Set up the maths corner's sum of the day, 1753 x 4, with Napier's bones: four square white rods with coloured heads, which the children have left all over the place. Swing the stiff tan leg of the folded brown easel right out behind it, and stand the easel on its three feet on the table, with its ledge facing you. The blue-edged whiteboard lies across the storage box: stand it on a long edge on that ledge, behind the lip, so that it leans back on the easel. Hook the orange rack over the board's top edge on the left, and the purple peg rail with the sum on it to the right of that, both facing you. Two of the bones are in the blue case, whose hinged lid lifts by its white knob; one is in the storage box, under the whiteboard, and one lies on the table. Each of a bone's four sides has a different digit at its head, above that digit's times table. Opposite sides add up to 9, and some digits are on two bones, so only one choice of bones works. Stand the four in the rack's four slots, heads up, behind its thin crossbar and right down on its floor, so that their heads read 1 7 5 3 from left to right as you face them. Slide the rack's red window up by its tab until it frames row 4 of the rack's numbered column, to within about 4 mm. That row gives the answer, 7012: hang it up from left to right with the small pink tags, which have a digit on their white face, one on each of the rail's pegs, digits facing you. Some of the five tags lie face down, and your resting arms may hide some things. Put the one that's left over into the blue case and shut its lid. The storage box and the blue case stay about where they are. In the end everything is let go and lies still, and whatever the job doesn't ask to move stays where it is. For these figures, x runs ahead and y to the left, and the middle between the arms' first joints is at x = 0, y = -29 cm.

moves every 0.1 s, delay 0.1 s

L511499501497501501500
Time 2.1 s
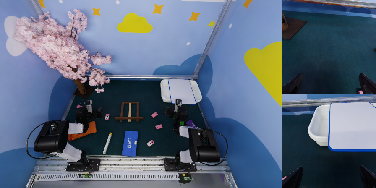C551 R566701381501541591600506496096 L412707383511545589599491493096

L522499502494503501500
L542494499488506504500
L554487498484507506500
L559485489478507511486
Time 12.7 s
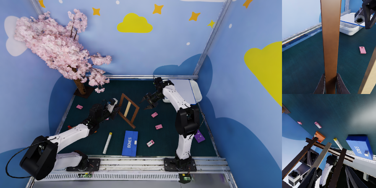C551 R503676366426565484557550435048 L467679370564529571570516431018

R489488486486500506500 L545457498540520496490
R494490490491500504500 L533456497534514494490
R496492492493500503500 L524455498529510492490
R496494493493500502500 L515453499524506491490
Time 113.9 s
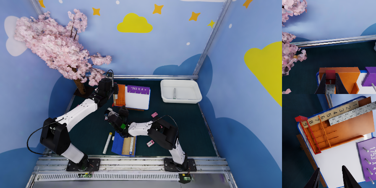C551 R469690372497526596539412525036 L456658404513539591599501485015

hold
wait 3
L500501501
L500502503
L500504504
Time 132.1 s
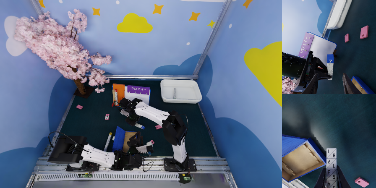C551 R488700346491599505561501579016 L502687322536515592535590472042

hold
hold
hold
L503502510
L507505520500499501500
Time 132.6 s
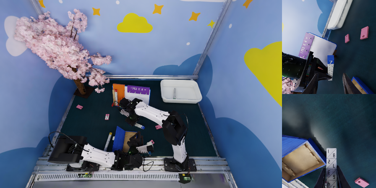C551 R488700347491599506561501579016 L502687322536515592535589472042

L510506527
L513504527
L513500520
L512498514500503498500
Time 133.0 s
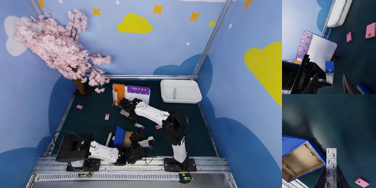C551 R488700347491599506561501579016 L504690331532516593534590473042

L509497506500503498500
L506498501
L504498499
L502499499
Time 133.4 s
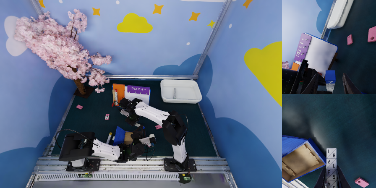C551 R488700347491599506561501579016 L506690334534516593535590472042

hold
hold
hold
hold
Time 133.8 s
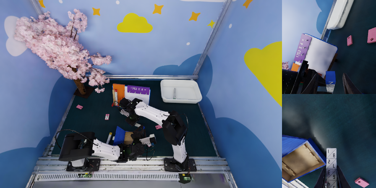C551 R488700346491599505561501579016 L506690333535515593535589472042

hold
hold
L500500500500500501460
L500501500500500501460
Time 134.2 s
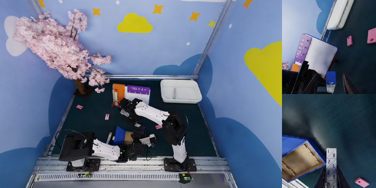C551 R488701346491599505561501579016 L506690333535515592535589472030

L500501500500500501481
L499500500500500500485
L499500500500500500485
L499500500500500500485
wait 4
R500499500500500500514
R500499500500500500513
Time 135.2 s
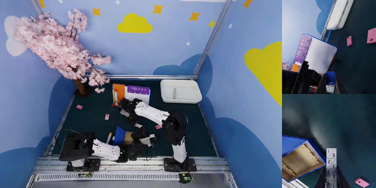C551 R488701346491599505561501579016 L507690333535515592535589472016

R500499500500500500511
hold
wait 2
R500489500
R501479500
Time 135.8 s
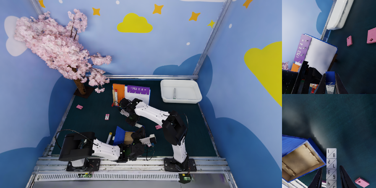C551 R488701346491599505561501579028 L506690333535515592535589472016

R501471500
R500467501502500501500
R499474505508498501500 L501498493
R497481510514496500500 L502496487500502500490
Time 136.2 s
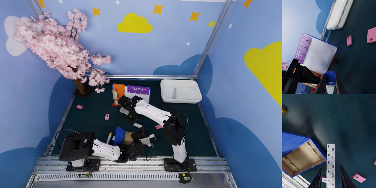C551 R487694347491599506561501580028 L506690333535516592534590472016

R492483518523493500500 L503492471500505500490
R488484525530491500500 L502487457501507499490
R486485532536491499506 L497480440501509499490
R484483537540492499506 L492476431502510499490
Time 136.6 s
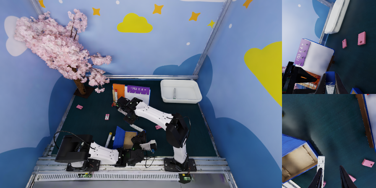C551 R485692350492597524555484582029 L508688323543516589531590469016

R482481540542494498506 L484472428503511499490
R481479542543495497500 L477472429504510500490
R480478543544497497505 L469469435505510501490
R480479543544499497500 L464466440507510502490
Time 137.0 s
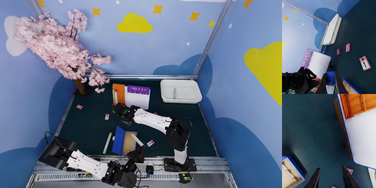C551 R481691358493583555545453576037 L506679296560513579528590465015

R479481541543501497500 L459457450509509503490
R478483539541502498500 L456451458511508503490
R481488532533503499500 L458444474512505504490
R486491525526504500500 L461439487513503504490
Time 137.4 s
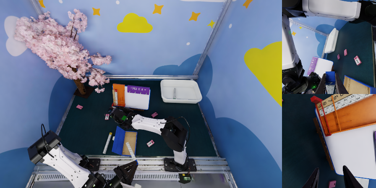C551 R476690367495558581539426555039 L495665276573508568521591466015

R490488517518504502500 L465436508514498506490
R494488512512503503500 L467434522514495508490
R496492507508503503500 L472433539513491509490
R498497505505502502500 L476435550512489511490
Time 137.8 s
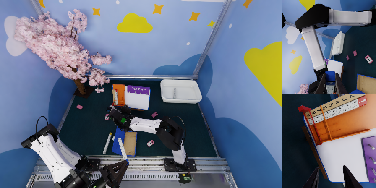C551 R473687371496545589540419542039 L486644276575505566520594471015

R499500503504502501500 L479443564508485511490
R499502503503502500500 L483447566505485511490
R499503502 L487456568499485508490
R500503501 L490464569495485506490
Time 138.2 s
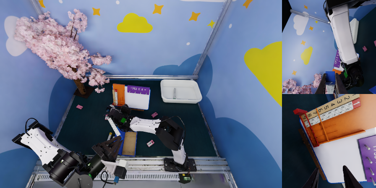C551 R473687372497542591541418539039 L480624297561505579521595477015

L494474572490485500490
L499483572487486496490
L504497573483487490490
L508505572481488484490
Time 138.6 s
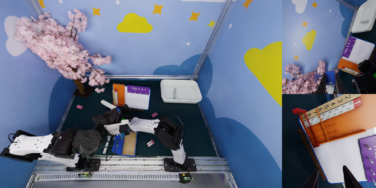C551 R473687373498541591541417538039 L476614325539512591530592475015

L510515571479489478490
L508518569479489473490
L505523567479488470490
L503526566480488468490
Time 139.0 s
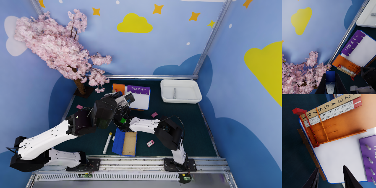C551 R473687373498541591541417538039 L475620352522525594551579467015

L499532564481487466490
L497535562482486465490
L494536560484485463490
L493536559485485462490
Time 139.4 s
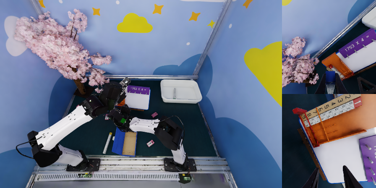C551 R473687373498541591541417538039 L471633375512541591576555465015

L489536556486484463490
L488538553487484464490
L490533544490487469490
L493526536493489473490
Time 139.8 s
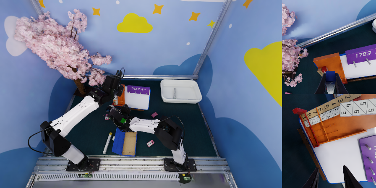C551 R473687373498541591541417538039 L464649393508553584594524476015

L496516526497493480490
L497513521498496485490
L500508513499498491490
L503505508500499494490
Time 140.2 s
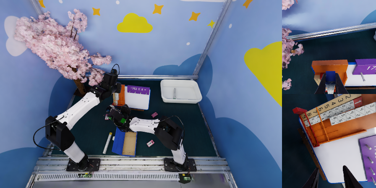C551 R473687373498541591541417538039 L460655401510556582599505484015

L505503505500500496490
L505503504
L504503503
L503503503
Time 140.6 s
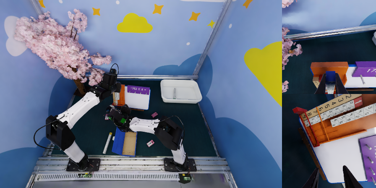C551 R473687373498541591541417538039 L460656402512556582599502484015

L502503503
L501502502
hold
hold
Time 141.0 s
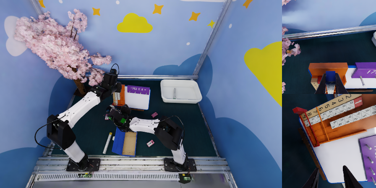C551 R473687373498541591541417538039 L461657402513556582599501484015

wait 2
L496500503
L493502506501500501490
L493502505
L496503503
L500504501
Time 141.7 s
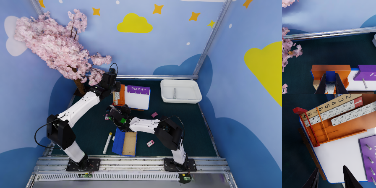C551 R473687372498541591541417538039 L459656404512555583599500485015

L500504500
L500504500
L500503500
hold
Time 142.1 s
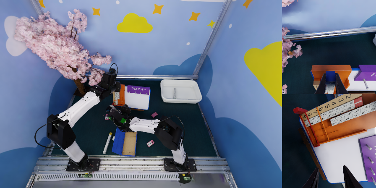C551 R473687372498541591541417538039 L459657404512555583599501485015

hold
hold
hold
L500502501
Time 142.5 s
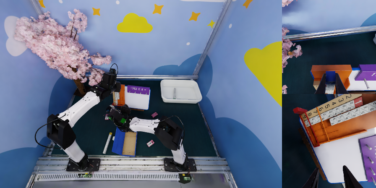C551 R473687372498541591541417538039 L460657404512555583599502484015

L500503503
L500505505
L500505506
L500503504
L500500503
L500498501
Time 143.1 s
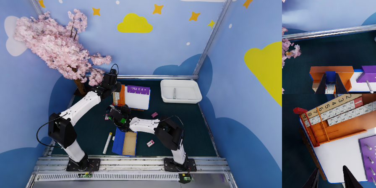C551 R473687372498541591541417538039 L460659405512556582599502484015

L500498501
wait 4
L499505499
L499511498499499500490
L499515496
L500514495
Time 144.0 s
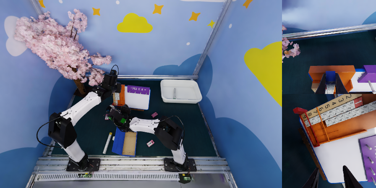C551 R473687372498541591541417538039 L460662405512556582599502484015

L500514494499499500490
L499513494
L499509494
L499510493500499500490
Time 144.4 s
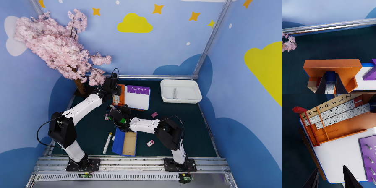C551 R473687372498541591541417538039 L459669404511559580599502484015

L499503494
L500496495
L500496495
L500496495
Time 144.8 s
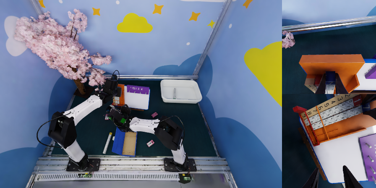C551 R473687372498541591541417538039 L459671404511559580599503485015

L500496495
L500496495
L500496495
L499497496
L498498497
L498498498
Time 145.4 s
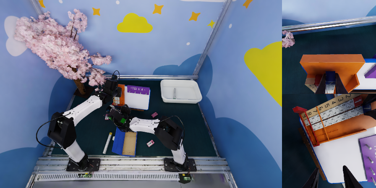C551 R473687372498541591541417538039 L459671403511559580599502485015

L499498498
hold
hold
hold
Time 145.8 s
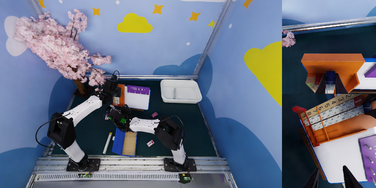C551 R473687372498541591541417538039 L459671403511558580599502485015

hold
hold
hold
L500499501500500500521
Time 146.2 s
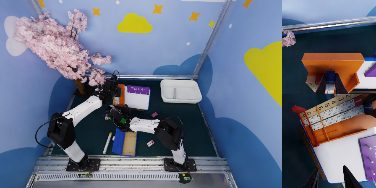C551 R473687372498541591541417538039 L459671403511559580599502485015

L500500500500500500521
L500500500500500500517
hold
L501498501
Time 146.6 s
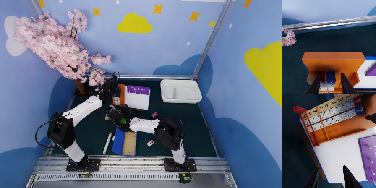C551 R473687372498541591541417538039 L459671402510559580599503485035

L501498501
L500493494
L499488486
L497483479
L495484476
R510501499499500501500 L483494475497499500500
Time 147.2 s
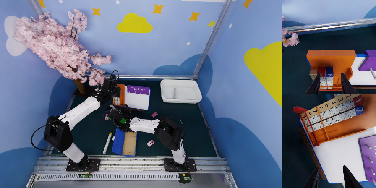C551 R473687372498541591541417538039 L459665398512557581599502485035

R520501499497501501500 L472504475494498501500
R541502497495503502500 L456511469491496501500
R555501497493504504500 L444512463490496500500
R574504499492507505500 L438513456490495500500
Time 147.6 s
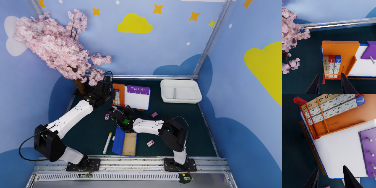C551 R480688370497544590542419541039 L449662390509559581599501488035

R580504499491509506500 L439514452490496500500
R579501504493512509500 L442519451489496501500
R576497508494514512500 L442524451488496502500
R570489521497517515500 L442527452487494502500
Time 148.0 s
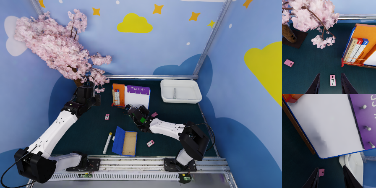C551 R507686370504549587553425540039 L426662375501562578600500499035

R565482530500519516500 L443529452486493502500
R558477542503519518500 L449528456486492500500
R552474549504519518500 L455528458487492499500
R546469558507518519500 L470525468489495498500
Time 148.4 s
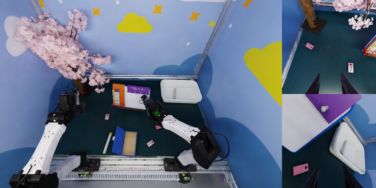C551 R531680379516550585572435524039 L404666361488568572599502515035

R543470565508517520500 L481523475490498497500
R544486568506515519505 L494518486492501497500
R545496570505514519505 L501515494494503497500
R545508569505512520500 L504512498496504497500
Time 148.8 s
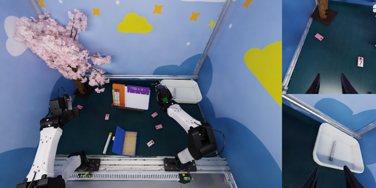C551 R549671398526547584586449502043 L396669354483573567598503521035

R544516569505511521500 L503510499497503498500
R544530565504509522500 L503510499497502498500
R542540562502508522500 L503509499497502498500
R538553554501506522500 L502508500497502498500
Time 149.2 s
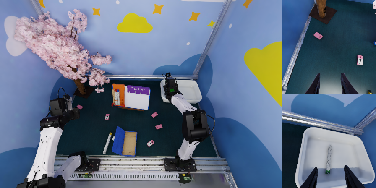C551 R566677417530550581593467487044 L396670353485574566598502520035

R536560549500505523500 L501505501
R529567539498504523500 L500504501
R525569533498503522500 L500502500
R516558524498502519500
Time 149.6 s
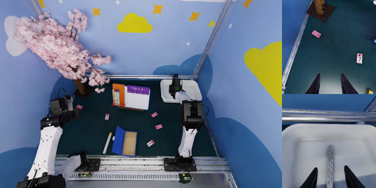C551 R579697429525559576597486479044 L397672353487575565598501518035

R509547518499500515500
R504526514501499510500
R502511513503499506500
R502504512503499503500
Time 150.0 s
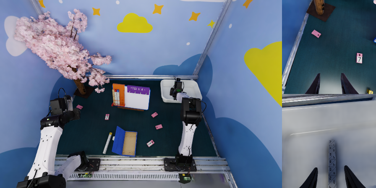C551 R581710432518565573597499478044 L397672353487575564598501518035

R504503511
R505506509
R505507508
R505508506
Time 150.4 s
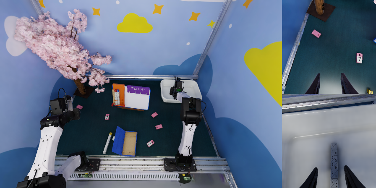C551 R581709434516564575598501478044 L397672353487576564598501518035

R504507503
R502503501
hold
R500498501
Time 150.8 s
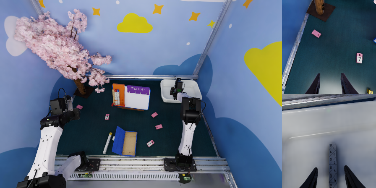C551 R582712434516564575598501478044 L397672353487576564598501518035

hold
hold
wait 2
R504507508
R508514516
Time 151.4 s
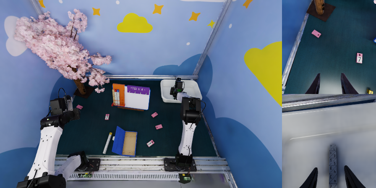C551 R582711435516564575598501478044 L397672353487576564598501518035

R509521522
R508526521
R505523516
R502517512
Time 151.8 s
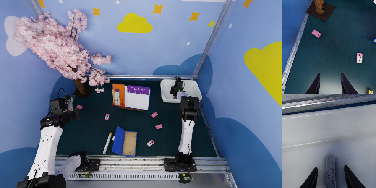C551 R585716443517563576597502477044 L397672353487576564598501518035

R501510505
R500506501
R500505497
R500506497
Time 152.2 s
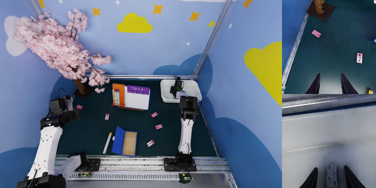C551 R585718446516562577597502478044 L397672353487576564598501518035

R500507496497500500500
R500507496497500500500
R500506497
R500506497
